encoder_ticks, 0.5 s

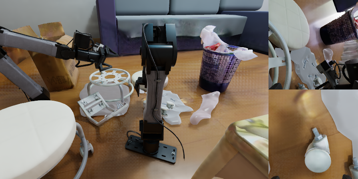R joints 18 89 65 -64 -2 7, 256 -187 86, 1 5 -100, 19 -98 -4, 76. L joints -41 67 45 3 1 -62, 303 24 240, 71 -62 -33, -9 -55 83, 86. Camera -361 -340 488, 81 29 -50, 34 -94 0
2250,3063,2792,1319,2030,2129,76,1586,2808,2561,2085,2055,1342,86

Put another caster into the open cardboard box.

2243,3046,2787,1327,2052,2127,76,1584,2797,2554,2109,2047,1340,87
